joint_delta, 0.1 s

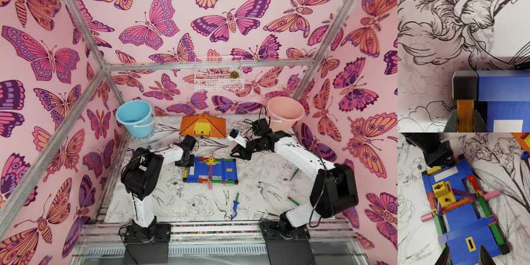R joints 18 89 67 -41 -36 -36, 312 -99 174, 16 68 -72, 90 -40 -17, 26. L joints -28 109 64 -31 -6 -22, 344 145 16, 26 -2 -96, -7 -100 0, 14. Camera -118 65 872, 63 0 -78, -2 -100 -2

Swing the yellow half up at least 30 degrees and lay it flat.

R467498458532390312501 L500500500500500500486
